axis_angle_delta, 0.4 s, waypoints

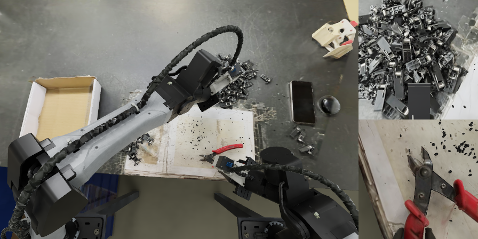R 184 -156 49, 27 56 -78, 90 -43 1, 19. L 428 -129 94, 41 -55 -73, -87 -47 -14, 14. Camera 178 -22 571, 30 1 -95, 2 -100 0

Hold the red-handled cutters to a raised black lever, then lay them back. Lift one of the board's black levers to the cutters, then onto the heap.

right position: -0.9 -0.1 -2.4; rotation: 0.21 0.66 0.72 1.7; gripper: 0.0
left position: 3.7 -2.9 -2.1; rotation: 0.68 -0.73 0.08 6.4; gripper: 0.0
